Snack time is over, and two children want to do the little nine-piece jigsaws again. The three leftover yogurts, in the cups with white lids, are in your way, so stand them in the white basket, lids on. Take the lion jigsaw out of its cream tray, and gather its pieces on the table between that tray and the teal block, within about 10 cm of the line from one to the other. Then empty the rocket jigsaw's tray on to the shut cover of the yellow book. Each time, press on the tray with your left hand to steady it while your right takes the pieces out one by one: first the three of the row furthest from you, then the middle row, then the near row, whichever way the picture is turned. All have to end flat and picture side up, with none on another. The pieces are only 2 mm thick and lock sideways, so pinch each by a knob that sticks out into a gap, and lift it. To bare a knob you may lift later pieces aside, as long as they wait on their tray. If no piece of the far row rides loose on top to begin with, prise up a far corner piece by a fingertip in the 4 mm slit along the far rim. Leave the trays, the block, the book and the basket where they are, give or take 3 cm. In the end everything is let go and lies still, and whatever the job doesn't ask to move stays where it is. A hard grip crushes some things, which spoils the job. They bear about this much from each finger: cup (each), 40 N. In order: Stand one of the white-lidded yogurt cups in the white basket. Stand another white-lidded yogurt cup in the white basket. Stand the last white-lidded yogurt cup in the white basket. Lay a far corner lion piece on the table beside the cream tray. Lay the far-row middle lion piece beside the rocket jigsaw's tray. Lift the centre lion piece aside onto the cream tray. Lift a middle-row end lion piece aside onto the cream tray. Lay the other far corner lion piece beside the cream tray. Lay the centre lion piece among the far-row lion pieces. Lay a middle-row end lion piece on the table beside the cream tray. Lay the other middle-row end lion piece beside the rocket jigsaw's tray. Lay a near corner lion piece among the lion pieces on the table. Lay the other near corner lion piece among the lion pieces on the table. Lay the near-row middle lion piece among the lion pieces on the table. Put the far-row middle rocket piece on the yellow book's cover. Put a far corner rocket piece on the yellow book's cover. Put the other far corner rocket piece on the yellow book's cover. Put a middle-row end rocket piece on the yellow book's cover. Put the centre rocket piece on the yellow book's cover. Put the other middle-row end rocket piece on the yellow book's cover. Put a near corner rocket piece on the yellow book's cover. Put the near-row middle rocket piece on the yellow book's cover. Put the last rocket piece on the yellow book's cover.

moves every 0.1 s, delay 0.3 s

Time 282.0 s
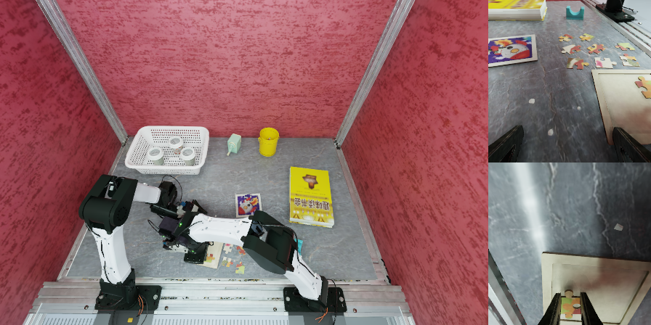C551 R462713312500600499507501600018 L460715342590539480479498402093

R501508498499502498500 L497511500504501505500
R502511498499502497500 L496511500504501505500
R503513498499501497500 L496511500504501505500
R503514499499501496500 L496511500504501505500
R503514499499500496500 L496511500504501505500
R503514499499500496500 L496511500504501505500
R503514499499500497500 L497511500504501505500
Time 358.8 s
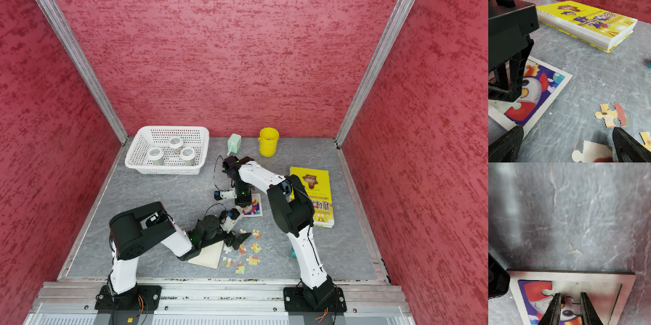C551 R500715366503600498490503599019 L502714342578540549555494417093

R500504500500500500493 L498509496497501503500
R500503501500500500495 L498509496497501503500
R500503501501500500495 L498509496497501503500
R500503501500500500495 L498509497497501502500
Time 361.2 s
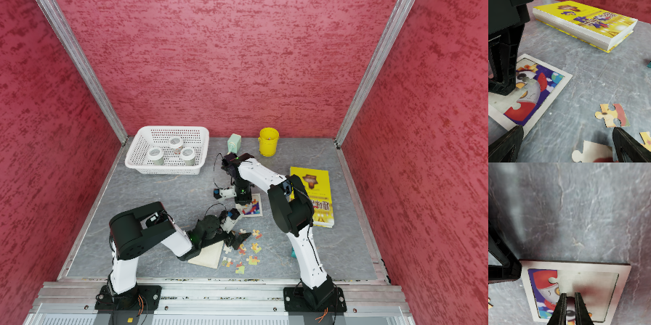C551 R499711365503600496490504599008 L502714342578540549555494417093

L498509496497501502500
L498509496497501502500
L498509496497501503500
L498509496497501503500
L498509496497501503500
R515488503 L498509496497501503500
R530475505 L498509496497501503500
R542476506 L498509497497501502500
R550482505 L498509497497501503500
R551494501 L498509497497501503500
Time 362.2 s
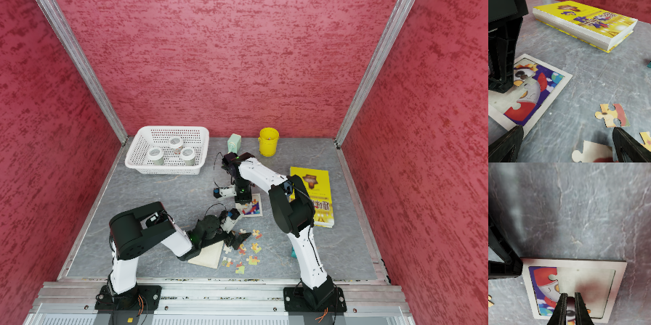C551 R501709366502600497490503599008 L502714342578540549555494417093

R537505495497497498500 L498509496497501502500
R535507496497496498500 L498509496497501503500
R537505499499496499500 L498509496497501503500
R543502502500497499500 L498509496497501503500
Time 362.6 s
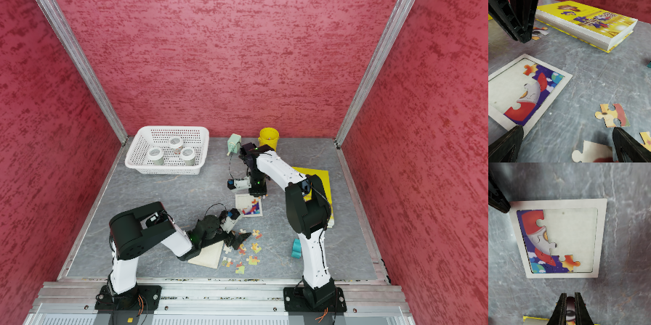C551 R516703370501600498494502600008 L502714342578540549555494417093

R535501503 L498509496497501503500
R535502503501497500500 L498509497497501503500
R536504502500496500500 L498509497497501503500
R542505501500496499500 L498509497497501503500
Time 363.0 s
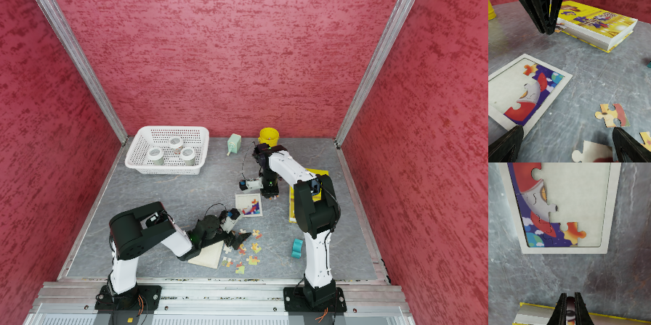C551 R528703371502600497495503600008 L502714342578540549555494417093

R535503502500497500500 L498509496497501503500
R535503501500497500500 L498509496497501503500
R536503501500496500500 L498509496497501502500
R541504501499496499500 L498509497497501502500
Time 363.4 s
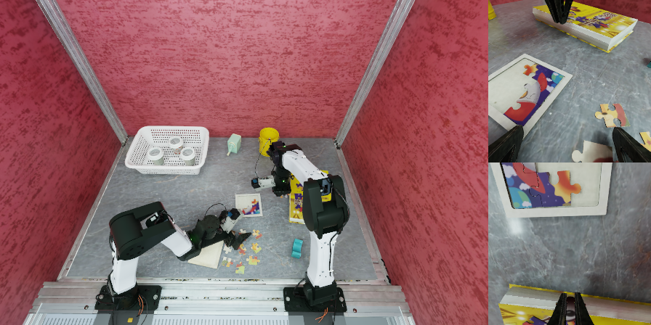C551 R540703373501600498495502600008 L502714342578540549555494417093

R533504500499497499500 L498509497497501503500
R534504500499497500500 L498509496497501503500
R534504501499496500500 L499509496497501502500
R536504501499496500500 L498509496497501503500
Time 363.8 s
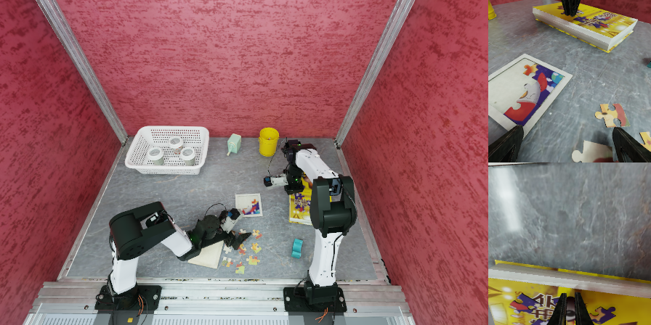C551 R552703374501600499496501600008 L502714342578540549555494417093

R534504502499497500500 L498509496497501503500
R526508503499496500500 L498509497497501503500
R518513502499496500500 L498509497497501502500
R514517501498496500500 L498509497497501503500
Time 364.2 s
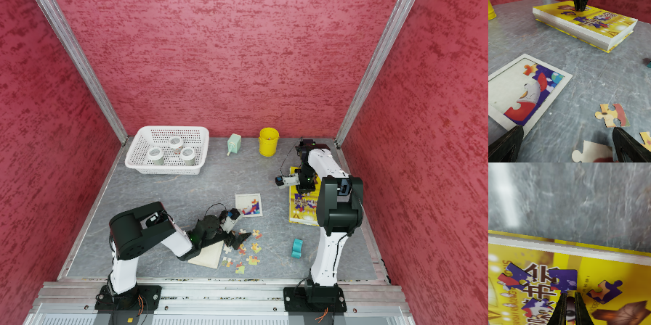C551 R563703375501600500496501600008 L502714342578540549555494417093

R510518500497497500500 L498509496497501503500
R506518497496497500500 L498509496497501503500
R503517496496498500500 L498509496497501502500
R502516496496498500500 L498509496497501503500
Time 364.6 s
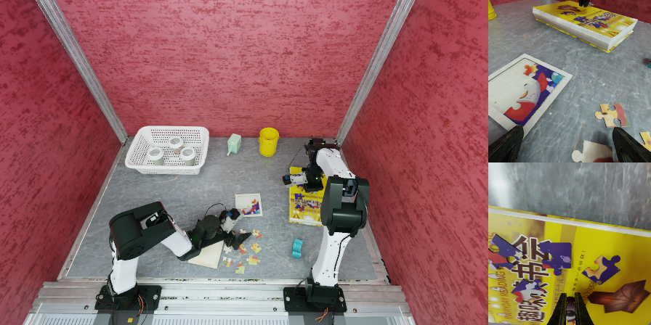C551 R568702377501600502495498600008 L502714342578540549555494417093

R501516495496498500500 L498509496497501503500
R501516494495499501514 L498509496497501503500
R501514494495499501511 L498509497497501503500
R501510495496499500507 L498509497497501503500
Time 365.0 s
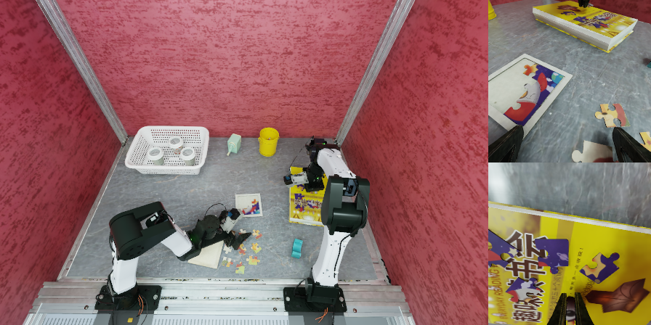C551 R568703377501600503493497600008 L502714342578540549555494417093

R501505496 L498509497497501502500
R500501498 L498509496497501503500
L498509496497501503500
R500496500 L498509496497501502500
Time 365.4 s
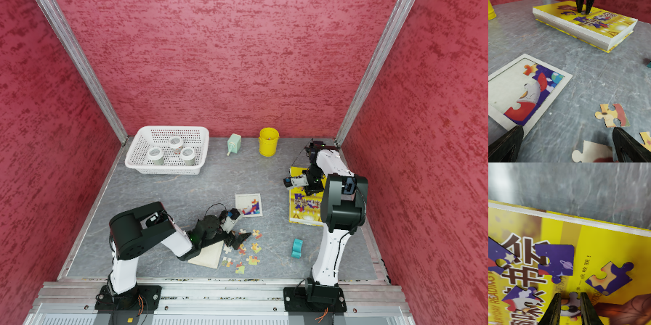C551 R569707376501600499492501600019 L502714342578540549555494417093

R500493500 L498509497497501502500
R500487500 L498509496497501503500
R500481500 L498509496497501503500
R500481501 L498509496497501503500
R500485501 L498510496497501503500
R500489499 L498509496497501503500
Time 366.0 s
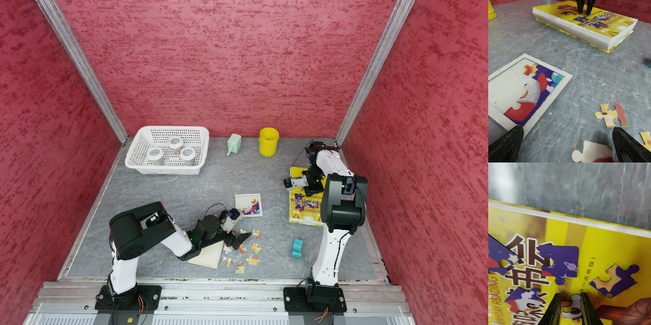C551 R568706376501600498492502600019 L502714342578540549555494417093

R500490500 L498509497497501503500
R500490501 L498509497497501503500
R500490501 L498509497497501503500
R500491502 L498509496497501503500
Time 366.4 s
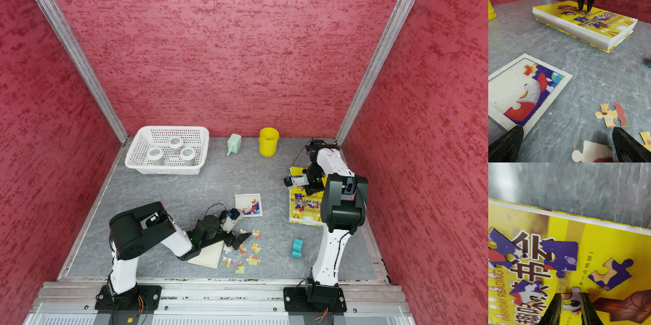C551 R568705376501600497492503600019 L502714342578540549555494417093

R500492501 L498509496497501503500
R500494501 L498509496497501503500
R500495501 L498509497497501502500
R500495501 L498509497497501503500
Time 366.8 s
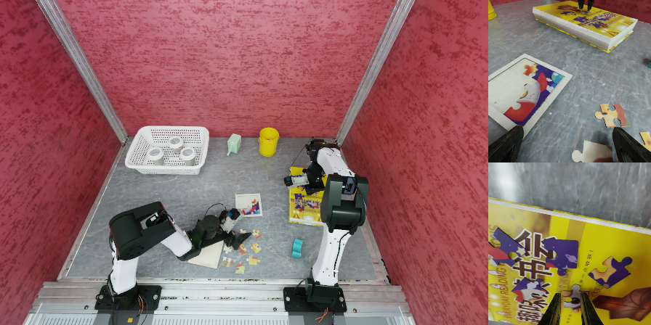C551 R568704376501600497492503600019 L502714342578540549555494417093

R500496501 L498509496497501503500
R500497501 L498509496497501503500
L498509496497501503500
L498509497497501502500
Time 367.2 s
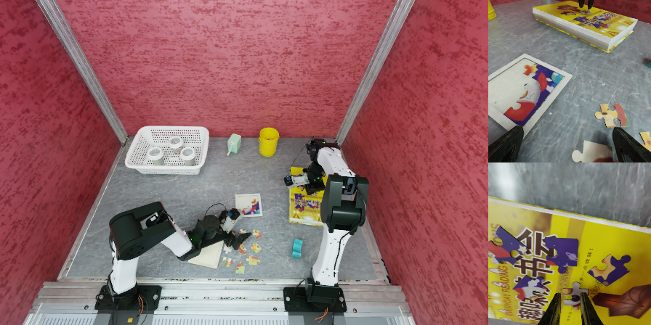C551 R569703376501600498492502600019 L502714342578540549555494417093

L498509496497501503500
L498509496497501503500
R490501500500508501500 L498509496497501503500
R481501500500516501500 L498510497497501503500
R473501499500523501500 L498509497497501503500
R466501499500526501500 L498509496497501503500
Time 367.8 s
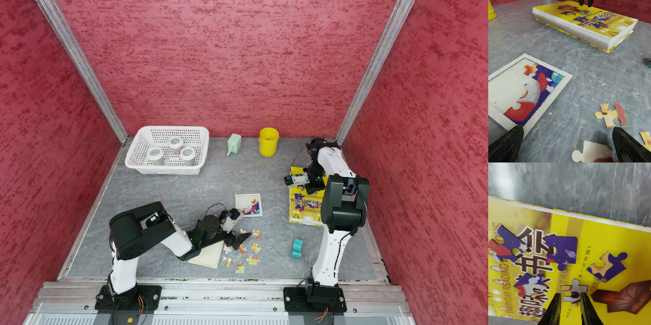C551 R569702376501600498493502600019 L502714342578540549555494417093

R465501498500528501500 L498510496497501503500
R467502497500530502500 L498509496497501502500
R469503496500531502500 L498509497497501503500
R468503496499531502500 L498509497497501503500
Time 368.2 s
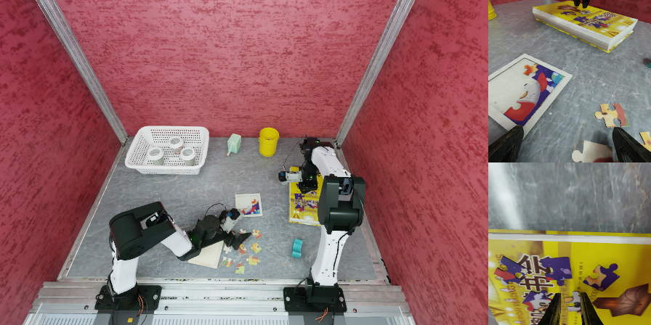C551 R560702376501600499514501599019 L502714342578540549555494417093

R467504496499531502500 L498509496497501503500
R466504496499531502500 L498509496497501502500
R466504497499531502500 L498509496497501502500
R466504497499532503500 L498509496497501503500
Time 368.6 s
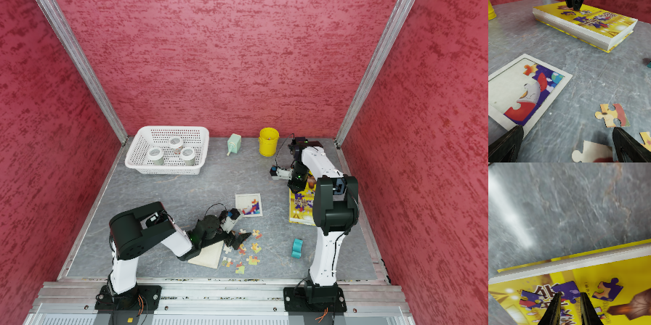C551 R551701376501600499540500592019 L502714342578540549555494417093

R466504498500532503500 L498509496497501503500
R466504499500531503500 L498509496497501503500
R465504500500531503500 L498509497497501503500
R465504502500531503500 L498509497497501503500
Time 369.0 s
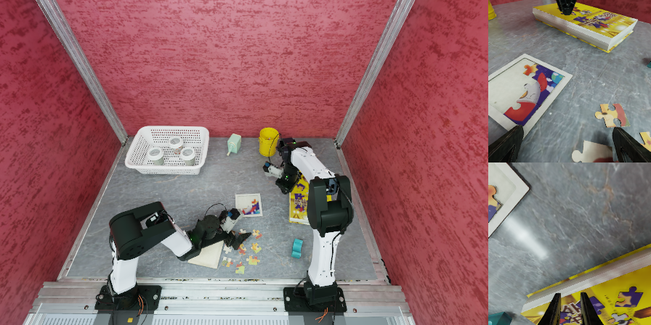C551 R542701374501600499564500577019 L502714342578540549555494417093

R465505502500531503500 L498509497497501502500
R465508501498531503500 L498509496497501502500
R466514499497531502500 L498510496497501503500
R467518499496531502500 L499509496497501503500
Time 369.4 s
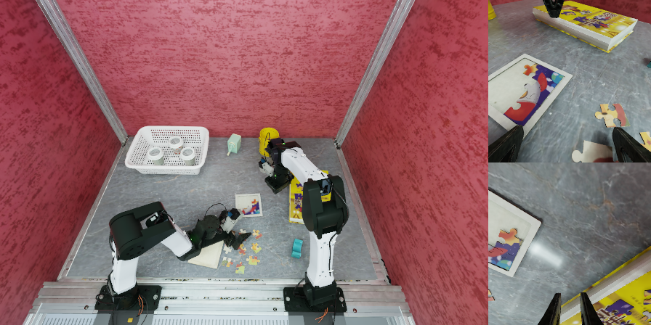C551 R532699374500600502582499557019 L502714342578540549555494417093

R469526498496529502500 L498509496497501503500
R473528499497526502500 L498509497497501503500
R476529501498522502500 L498510497497501503500
R481527502499517501500 L498509496497501503500
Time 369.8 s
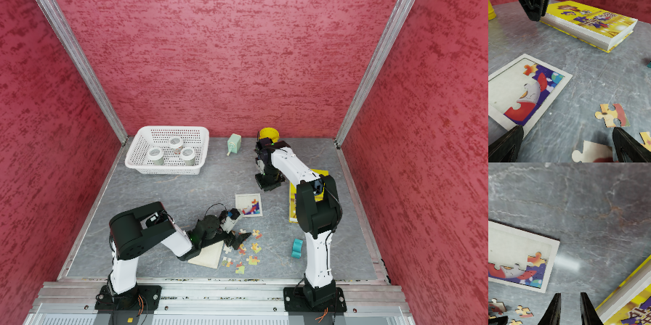C551 R522700373500600501595500532019 L502714342578540549555494417093

R484528501498512501500 L498509496497501503500
R487528500498509501500 L498509496497501503500
R489528499498506500500 L498509497497501503500
R489528498497505500500 L498509497497501503500
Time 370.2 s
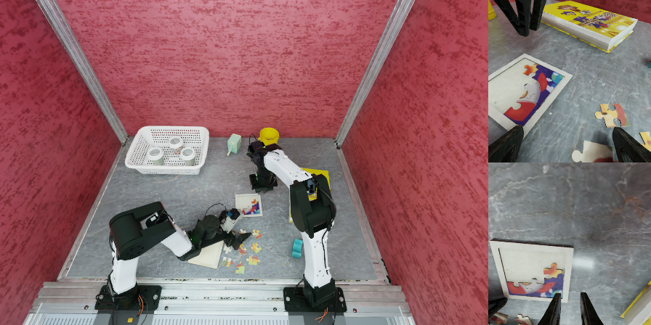C551 R517703373499600501599501515019 L502714342578540549555494417093

R489528497497504500500 L498509497497501502500
R489528497497503500500 L498510496497501503500
R490527497498503500500 L498509496497501503500
R492524497498502500500 L498509496497501503500
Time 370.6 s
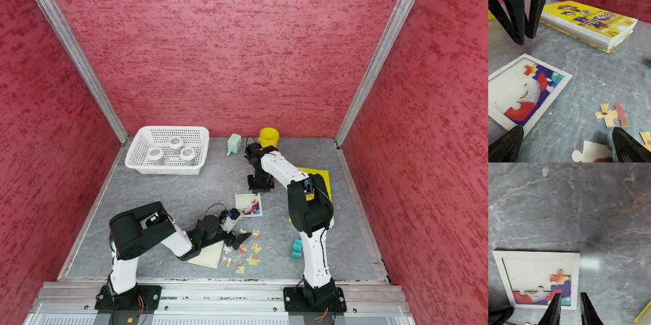C551 R515706373499600501599501510019 L502714342578540549555494417093

R494523497 L498509497497501503500
R495521498 L498509497497501503500
R495520498 L498509496497501502500
R496520498 L498509496497501503500
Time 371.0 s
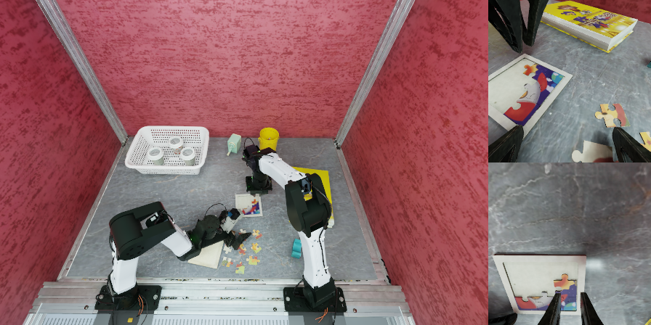C551 R514707373499600502600501508019 L502714342578540549555494417093

R496520497497500500500 L498509496497501503500
R497518497 L498509496497501503500
R497511498 L498509496497501502500
R497503500 L498509497497501503500
